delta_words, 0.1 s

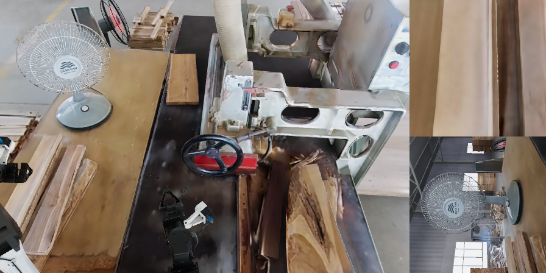R -112 803 482, -29 -1 96, 0 100 1, 94. L -667 844 626, -1 78 62, 100 3 -2, 94. Camera 1019, 0 73 69, 100 0 0

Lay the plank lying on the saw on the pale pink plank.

R right 0 tipaway 0 open 1 L right 15 up 9 near 11 tipnear 2 tipright 2 open 1
